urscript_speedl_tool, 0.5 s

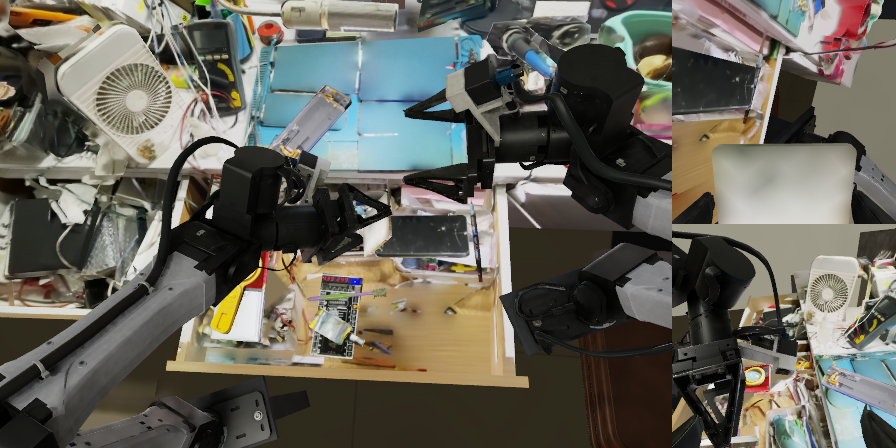R 36 474 262, -99 14 8, 10 9 99, 91. L -29 572 194, 83 52 18, 49 -85 19, 79. Camera 702, -12 94 32, 99 13 0

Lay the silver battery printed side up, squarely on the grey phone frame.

speedl(in_tool([0.027, -0.027, 0.036, 0.06, 0.50, 0.13]), a=5) # right
rq_move(0) # right
speedl(in_tool([0.058, 0.058, -0.067, -0.46, -0.08, -0.30]), a=5) # left
rq_move(150) # left
